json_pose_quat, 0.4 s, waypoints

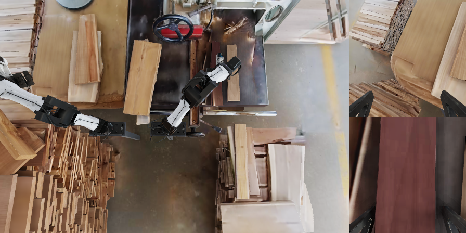R 350 -472 15, 41 1 -91, 0 -100 -1, 94. L 202 526 260, 47 34 -82, 39 -91 -15, 95. Camera -112 -217 1087, 17 0 -98, 1 -100 0
{"right": {"position": [0.350, -0.472, 0.015], "rotation": [0.006, -0.978, 0.000, -0.209], "gripper": 0.094}, "left": {"position": [0.202, 0.526, 0.260], "rotation": [0.130, -0.938, -0.169, -0.273], "gripper": 0.095}}

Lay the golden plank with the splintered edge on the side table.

{"right": {"position": [0.340, -0.460, 0.095], "rotation": [0.015, -0.978, 0.006, -0.207], "gripper": 0.095}, "left": {"position": [0.203, 0.526, 0.260], "rotation": [0.129, -0.938, -0.169, -0.274]}}
